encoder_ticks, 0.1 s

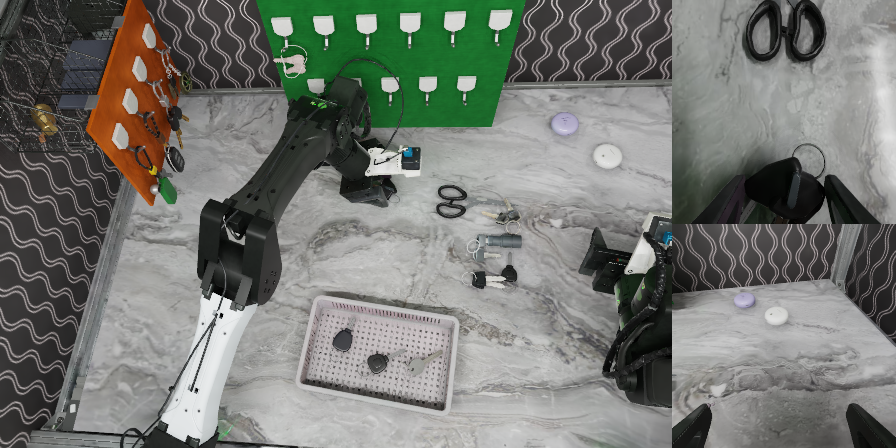R joints -2 90 14 57 6 5, 364 -343 88, 93 -16 -33, -18 -98 -4, 90. L joints -22 153 142 -68 28 72, 488 39 35, 0 -48 -88, -100 7 -3, 54. Camera -3 -1 868, 44 13 -89, 7 -99 -11
2022,3070,2207,2695,2119,2102,90,1803,3791,3664,1278,2372,2869,54

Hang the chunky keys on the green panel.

2022,3070,2207,2695,2119,2102,90,1803,3765,3675,1271,2372,2868,50
